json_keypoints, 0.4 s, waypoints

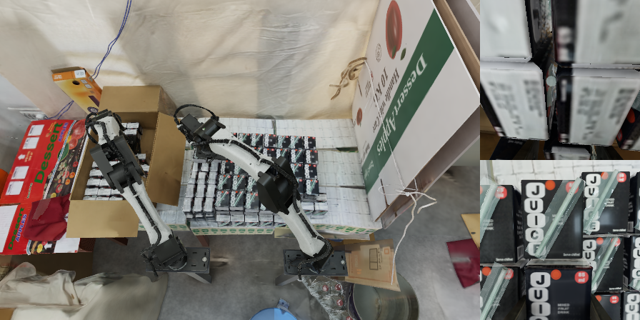R 360 121 178, 35 -4 -94, -6 -100 2, 48. L 391 451 65, -1 -14 -99, 100 7 -2, 49. Camera -124 21 1041, 47 1 -88, 2 -100 0
{"right": {"points": [318.2, 126.3, 290.5, 361.8, 155.2, 177.3, 357.5, 87.7, 178.7]}, "left": {"points": [391.9, 468.6, 183.8, 425.5, 454.0, 64.4, 356.4, 448.9, 65.7]}}

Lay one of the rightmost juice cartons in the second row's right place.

{"right": {"points": [321.0, 128.5, 281.7, 362.3, 156.5, 168.0, 358.9, 93.1, 168.9]}, "left": {"points": [391.9, 468.6, 183.8, 426.0, 454.0, 64.4, 355.9, 448.9, 65.8]}}
